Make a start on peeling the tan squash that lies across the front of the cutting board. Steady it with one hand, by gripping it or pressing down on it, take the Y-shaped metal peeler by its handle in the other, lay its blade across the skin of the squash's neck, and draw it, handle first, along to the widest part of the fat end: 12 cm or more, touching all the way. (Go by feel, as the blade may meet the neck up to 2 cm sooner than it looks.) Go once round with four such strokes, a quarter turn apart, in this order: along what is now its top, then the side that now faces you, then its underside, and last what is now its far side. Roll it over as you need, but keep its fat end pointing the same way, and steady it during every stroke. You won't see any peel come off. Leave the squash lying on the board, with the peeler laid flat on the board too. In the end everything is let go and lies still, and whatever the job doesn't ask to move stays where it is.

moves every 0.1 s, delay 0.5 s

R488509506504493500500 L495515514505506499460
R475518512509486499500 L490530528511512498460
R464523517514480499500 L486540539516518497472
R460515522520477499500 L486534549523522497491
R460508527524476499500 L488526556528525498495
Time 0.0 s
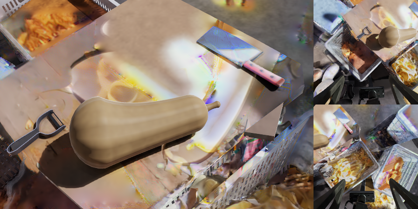C553 R590604323495589546600502508094 L414604311498589546600499505094

R459506530524476500500 L488526559529526498500
R457507530524475501500 L488529559528526498500
R456507530524475501500 L488530558528526498500
R456506529525474501500 L488529557529526498500
R455503529526474501500 L488528555529526498500
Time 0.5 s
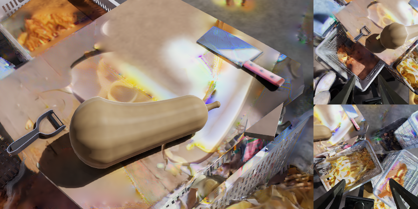C553 R579618326487586549596499528094 L408622320510584553599494491047

R455502530526474502500 L488528553529526498500
R453502530526473502500 L489528551529526498500
R453505530525473502500 L489527549529526498500
R452509529524472502500 L487522551531526498500
R452509528523472502500 L487514547530524499500
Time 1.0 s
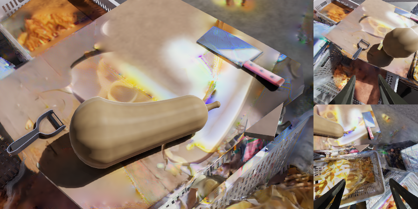C553 R565630334472578556584491554094 L402641339530569566593493465047

R451507527524472502500 L489511540528522498500
R450506526524472502500 L494505528522517498500
R450507524524472503500 L496501519518514497500
R451507523524472503500 L499495509512509497500
R451508521524472503500 L500492505509507497500
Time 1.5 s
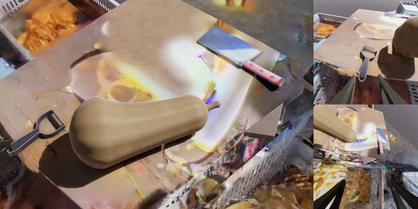C553 R550641342455566560565478573094 L396661357552551569580500440047

R451508520524471503500 L501492501506504497500
R450507520524471503500 L500494500504503496500
R450502522525471503500 L500496499503503496500
R449498524526471504500 L500496499503503496500
R452496521525473504500 L500497499502502497500
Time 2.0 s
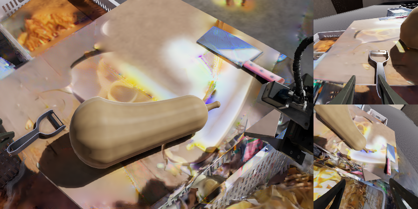C553 R534652350438556554540464584094 L394665365561539569571511431047

R457498517522475504500 L501500498500501497500
R466497510517479504500 L502501498
R473495507514483504500 L501502499
R481492503510488503500
R485491501507491503500
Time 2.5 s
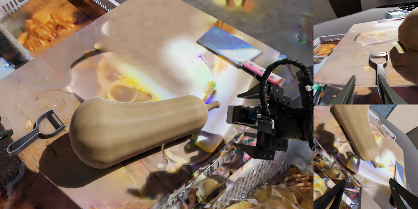C553 R519663357423548543514448584094 L394663365563536569570514430047

R488491499505493503500
R489492499504494503500
R490493500504494503500
R490493500503495503500
R492494500503496502500
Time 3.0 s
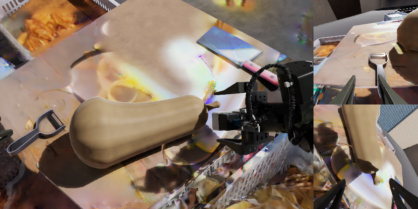C553 R512665360417542536502437578094 L394663365564534569569513429047

R495496499501497502500
R498499499
hold
hold
hold
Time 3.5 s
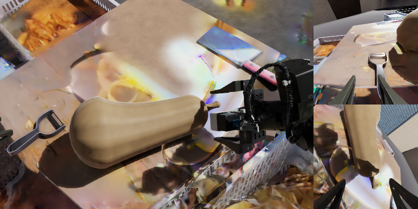C553 R510663360415540534500435576094 L394663365564534569569512429047

hold
hold
hold
hold
hold
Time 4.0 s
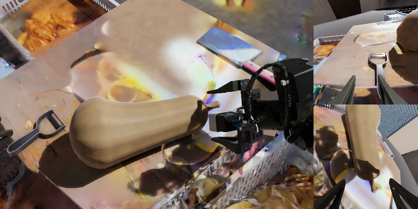C553 R509662360414538532499435576094 L394663365564534569569512429047

L509506500494501499500
L518512500488503498500
L526518500483504498500
L533525498481506497500
L534528496483506497500
L529527495486505497500
L521523495490503498500
L516518497493503499500
L513513499495503499500
L513511499496503499500
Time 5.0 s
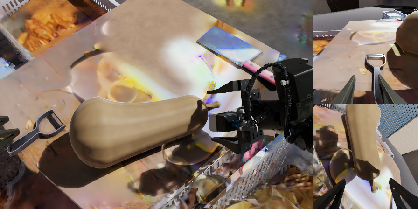C553 R509662360414538532499435576094 L400667366568542561567499426047

L511509499497502500500
L510507498
L509506498
L509506498
L509506498
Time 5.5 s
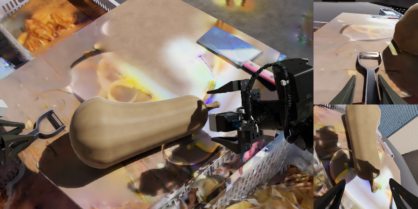C553 R509662360414538532499435576094 L404672365570544556565491425047

L509506498
L508505498
L505505498
L502504497
L501504497
L500503498
hold
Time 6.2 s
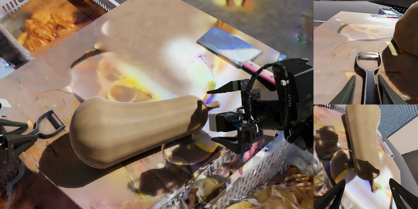C553 R509662360414538532499435576094 L406673365571545554564491424047

hold
L500501499500500500460
L500501499500500500460
L499500500500500500473
L499500501501500500482
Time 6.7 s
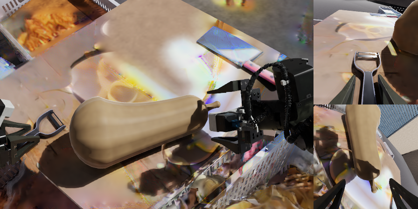C553 R509662360414538532500435576094 L407674365571546554564490424047

L499500501501500500482
L500500501501500500482
hold
hold
hold
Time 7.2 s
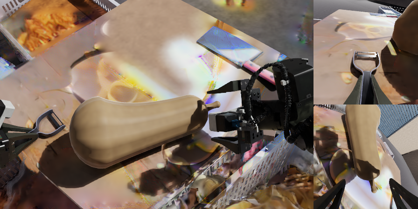C553 R509662360414538532500435576094 L407674364571546553564490424018

hold
L500481500
L500463500
L501445500
L502427501501501501490
L507410503503502504490
L513402503505503507490
L526405497504504509490
L534410494502505510490
L538416492501505511490
L538418491501505512490
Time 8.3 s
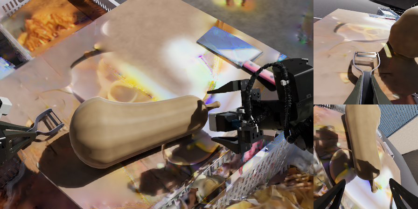C553 R509662360414538533500435576094 L407665364572547552564487424018

L544426487501505514490
L550433484501505516490
L559448482501506518490
L562459482501506520490
L561474483502506521490
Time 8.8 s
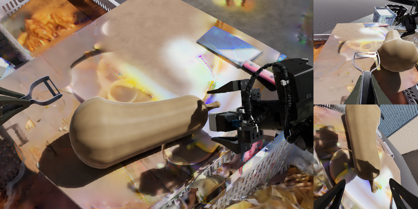C553 R509662360414538533500435576094 L419639365570553548558497419018

L557483484503505522490
L553492486505504522490
L550500486505504522490
L549504490507503522490
L548502496509503521490
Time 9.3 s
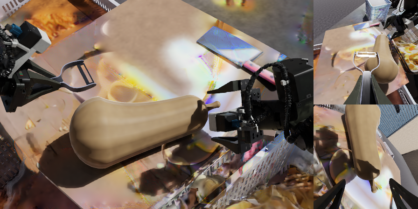C553 R509662360414538533500435576094 L445627361563568537545506411018

L543499500510503519490
L538499504510502516490
L525498509509499513490
L517495513509498509490
L506487515509497505490
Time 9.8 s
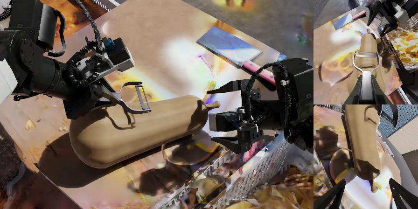C553 R509662360414538533500435576094 L471635353548584526528513405018

L501481516510496502490
L500478516509496500490
L500478515509497500490
L501478514509497499490
L501479513508497499490
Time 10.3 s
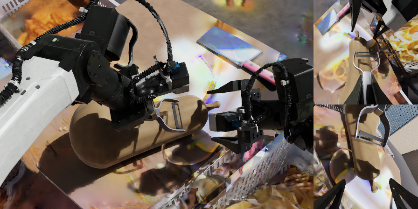C553 R509662360414538533500435576094 L484642349536590524519518403018

L501482511507498499490
L501485507505499499490
L501491504504500499490
L501494501
L500496499
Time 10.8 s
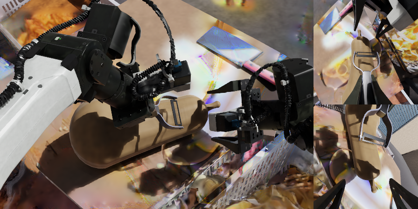C553 R509663360414538533500435576094 L483640351533590528521522405018

L500496498
L500497498
L500497497
L500497497
L500498497
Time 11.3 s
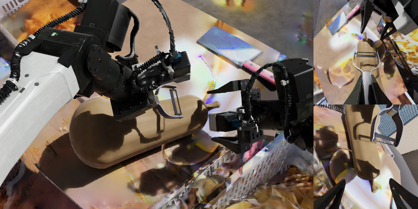C553 R509663360414538533500435576094 L484637354534588532522526406018

L500499497
L500501498
L500502499
L500502499
L500503499
L500502499
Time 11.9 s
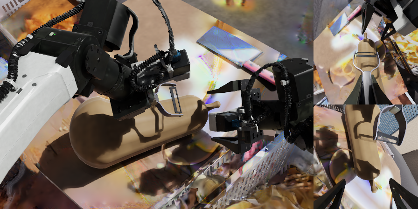C553 R509663360414538533500435576094 L483636354534588533522527406018

hold
hold
hold
R494504505498502502500 L501502500499498500490
R489507511495505504500 L502503500499496500490
R484509514495505504500 L502505500499494500490
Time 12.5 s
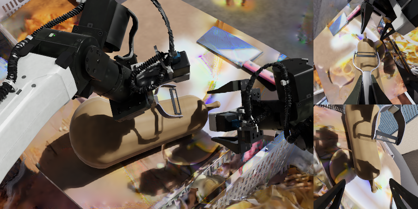C553 R509663360414538533500435576094 L483637353534588533522526406018

R479505515497504504500 L501506501499493500490
R483497511501502504500 L499505501500494500490
R484494511503502503500 L499503503501493500490
R486495510503501503500 L499502503501493500490
R485497510504501502500 L500500503501493500490
R488497507504500502500 L499498503501494500490
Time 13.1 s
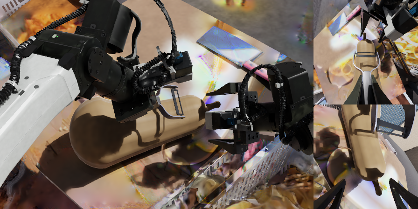C553 R506668362415540533503441581094 L485638352533589532524525406018

R489497506504500502500 L499499503501494500490
R489496507504500502500 L498500502501494500490
R487496508504500502500 L499501502501494500490
R488495507504500502500 L499500502501494500490
R489495506504500502500 L499499503502494500490
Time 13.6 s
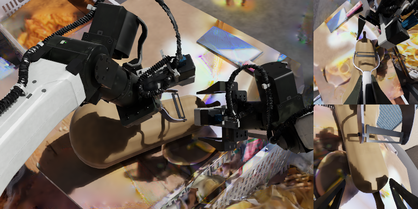C553 R502669364415540534505442581094 L485640352531589533529524408018

R490496506503500502500 L499499503502493500490
R492496506503500502500 L499499502502494500490
R493495505503500502500 L499498503502495500490
R494495503503500502500 L498496503502497500490
R494494503504500502500 L498496503502497500490
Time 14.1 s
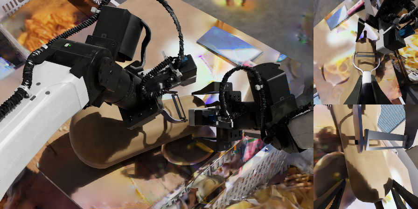C553 R500669365414539534505442581094 L485641352530589534533524409018

R495494503504500501500 L498496503
R495495503504500501500 L498496503
R495495503503500501500 L498497502
R497496503 L499498501
R499497502
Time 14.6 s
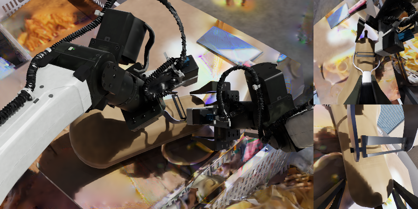C553 R499670366414539534505442581094 L486642352529589535536524410018

hold
hold
hold
R500500500500500500460
R500500500500500500460
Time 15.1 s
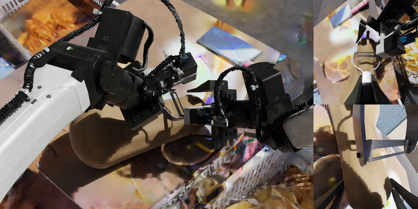C553 R498668367414537535506439579094 L485640353528588538538526411018

R501498502501501500460
R501498502501501500460
R501498502501501500460
R501498502
R501498502
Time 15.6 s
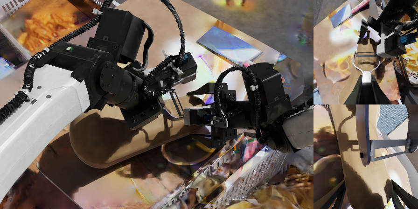C553 R497669366414538534505440580086 L485641353528588538538526411018

R501498502 L499507501499499500490
R501498502 L499513502
R501498502 L497515502499498501490
R501498502 L494514503
R501498502 L491509503499499502490
R501498502 L489506503
R501498502 L489504502499501502490
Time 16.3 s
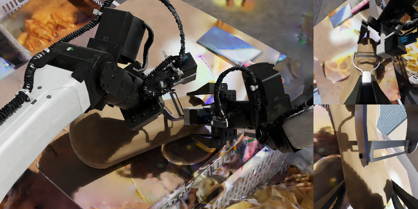C553 R497669366414538534505440580086 L485642353528589537538526411018

R501498502 L486503501498502503490
R501498502 L484502501498502503490
R501498502 L481501500497502503490
R501498502 L480501499496501503490
R501498502 L481501499496501503490
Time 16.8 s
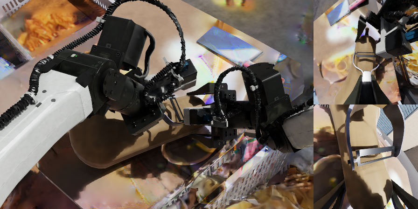C553 R497669366414538534505440580086 L485644352527589537539525411018

R501498502 L483501498496500503490
R501498502 L484501498496499504490
R501498502 L484501498496499504490
R501498502 L484501498496499503490
R501498502 L486502498497499503490
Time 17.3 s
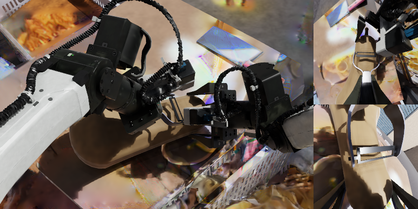C553 R497669366414538534505440580086 L484644353529589536535525410018

R501498502 L490504497497499503490
R501498502 L493505497498499503490
R501498502 L493505498498499503490
R501498502 L494505498498499503490
R501498502 L495505498498499502490
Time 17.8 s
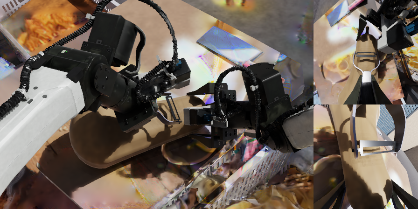C553 R497669366414538534505440580086 L482643353529589535535525410018

R501498502 L496505498498499502490
R501498502 L496505498
R501498502 L497505499
R501498502 L497505499
R501498502 L497505498
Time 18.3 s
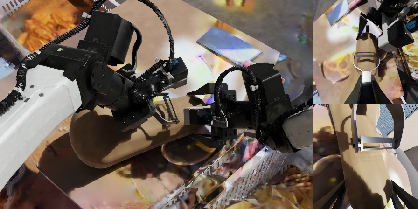C553 R497669366414538534505440580086 L481643353528589535535524409018

R501498502 L497505499
R501498502 L497505499
R501498502 L491502497498501503490
R501498502 L484499496496502504490
R501498502 L475496494495505504490
R501498502 L468495492494506505490
R501498502 L466495491493509504490
R501498502 L466493489493510503490
R500498501 L467493488493511501490
R500498501 L469494486493512500490
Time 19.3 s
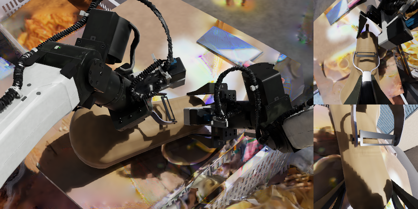C553 R497669366414538534505440580086 L478642352527591533532524408018

R500498501 L470495485494513499490
R500498501 L469495485494513498490
R500498501 L468495484494512498490
R500498501 L466495484495511498490
R500498501 L466499484495510498490
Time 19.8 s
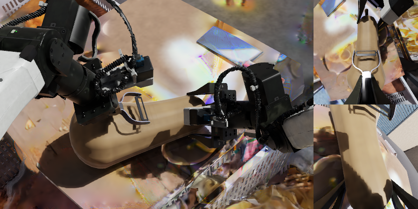C553 R497669366414538534505440580086 L463637351526593526524520405017

R500498501 L466502485496509498490
R500498501 L471503487497508499490
R500498501 L475504488497506501490
R500498501 L482505491497504503490
R500498501 L487505492497503505490
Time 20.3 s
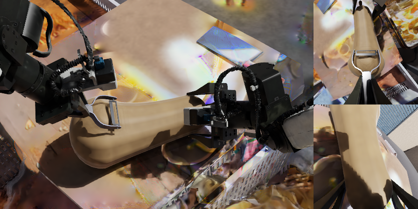C553 R497669366414538534505440580086 L450634348532593519515515402017

R500498501 L491506494498502505490
R500498501 L494506496498502504490
R500498501 L495506497498501504490
R500498501 L495506497498501504490
R500498501 L495506497498501503490
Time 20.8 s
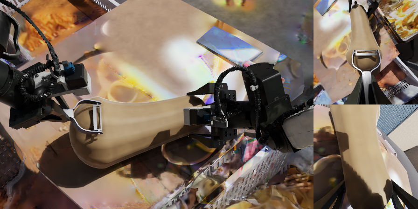C553 R497669366414538534505440580086 L444633346538591516510513401017

R500498501 L495506497498501503490
R500498501 L500492495499501503490
R500498501 L504479494499500503490
R500498501 L511469492502499502490
R500498501 L525462494506499496490
R500498503496499501490 L531466496508500492490
R499498504491498501490 L533462497511501491490
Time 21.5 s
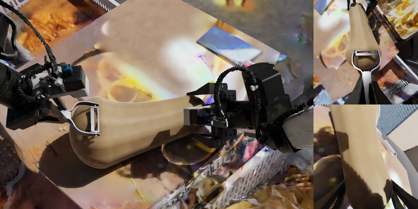C553 R497669366414538534505440580086 L443633345536592515509513401017

R499498506485498501490 L534464509513502491490
R497498507480497501490 L536470519513503491490
R497499507476497502490 L540479525513504492490
R497499507474497503490 L544490526511504492490
R497500507473498503490 L546501527509504493490
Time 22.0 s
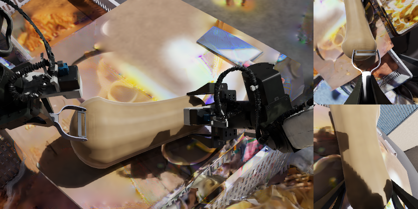C553 R497669366414538534505441580086 L440627340526596513512510401017

R497500507471499504490 L547503531510504493490
R497500507470500504490 L548502534513504493490
R497500506470500505490 L549501536514504492490
R498499506470501505490 L551502536515504492490
R499499506471502505490 L552506535513504492490
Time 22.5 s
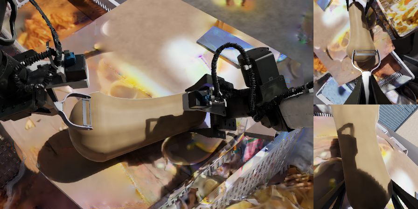C553 R497669369412544520502461592086 L446623342524596518511515402017

R499498505472502505490 L553509533513504493490
R499497506472502505490 L554511532513504493490
R499498506470503505490 L554511531513505492490
R499499506470504505490 L554510532513505492490
R499499505472505504490 L554510531513504492490
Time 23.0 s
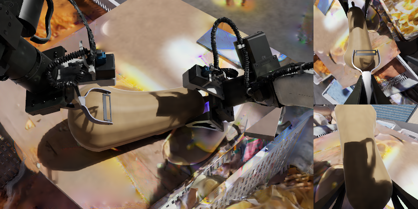C553 R496669372410543504502494600086 L454626348520595523508521403017

R500500505474505502490 L553510528512504492490
R500500503479504501490 L547505524511504491490
R501500502485503500490 L546503521511504490490
R501500501491502499490 L544502519510504490490
R502500501494501499490 L545503517510505490490
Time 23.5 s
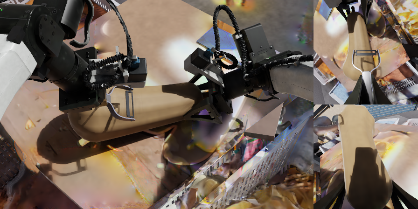C553 R495669375407536495502521598085 L463633353516595527504527404017

R502500500496501499490 L544501516510505489490
R502500500497501499490 L542501516509505489490
L541499516509505489490
L542498516509505489490
L544500515509505489490
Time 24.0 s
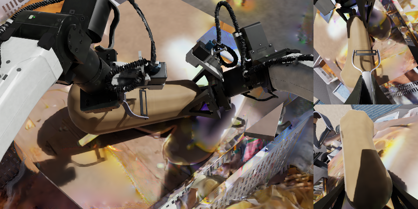C553 R495669376406533492505536593085 L469636356513594531503531405017

L544501514508505489490
L541501513507505489490
L538499513507505489490
L536497513507505488490
L536496513507505488490
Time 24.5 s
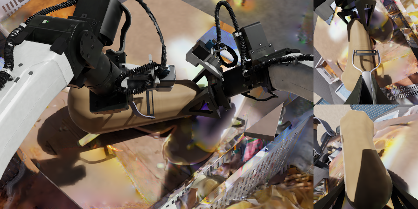C553 R495669376406533492505538592085 L472638357512593533502533406017

L536496512507505488490
L535496512507505488490
L532496511506504489490
L526495511505504490490
L519495510505503491490
